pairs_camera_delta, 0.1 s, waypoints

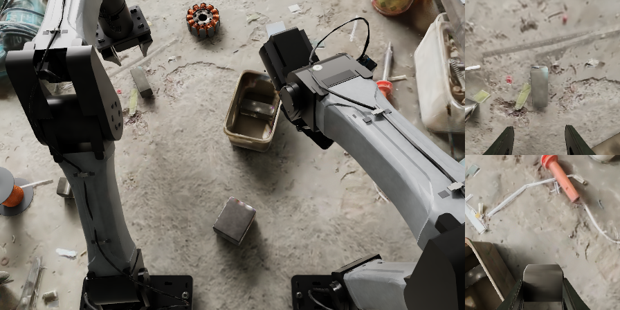R 161 -64 649, 36 1 93, 67 70 -26, 36. L -208 -203 743, 1 36 93, 90 -40 15, 51. Camera 724, -1 -36 -93

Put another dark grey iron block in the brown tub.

R: position x=-17 y=-18 z=+10 rotation rx=-0.7 ry=+0.4 rz=-1.9 grip=-36 | L: position x=+0 y=+1 z=+6 rotation rx=+0.2 ry=+0.3 rz=-0.5 grip=-1
